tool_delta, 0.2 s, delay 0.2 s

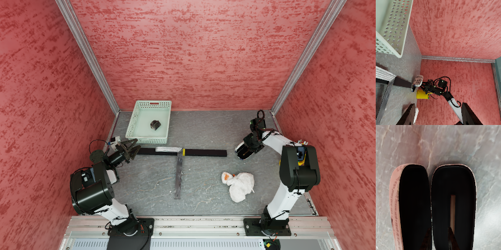R 357 842 523, 4 94 33, 59 24 -77, 20. L -258 710 454, 72 0 69, -1 -100 1, 54. Camera 899, 0 78 63, 100 0 0

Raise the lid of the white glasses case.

R492521502487496496499 L500500500500500500501
